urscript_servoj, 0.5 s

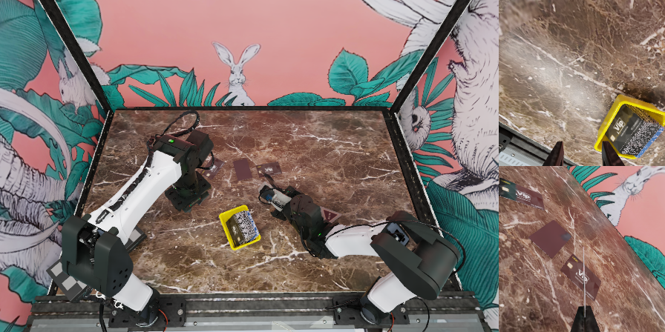R joints 45 94 28 46 19 -34, 334 -55 99, 86 39 -32, 50 -62 61, 0. L joints -25 93 83 -82 0 -67, 251 185 154, -4 1 -100, 67 -74 -3, 30. Camera -93 42 893, 54 -2 -84, -1 -100 1
servoj([0.7813, 1.6324, 0.4901, 0.8076, 0.3278, -0.5849]) # right
rq_move(254) # right
servoj([-0.4415, 1.6199, 1.4518, -1.4334, 0.0071, -1.1734]) # left
rq_move(174) # left

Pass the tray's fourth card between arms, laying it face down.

servoj([0.5907, 1.6864, 0.6468, 0.5511, 0.2987, -1.0344]) # right
rq_move(255) # right
servoj([-0.4071, 1.5579, 1.4051, -1.4252, -0.0006, -1.1570]) # left
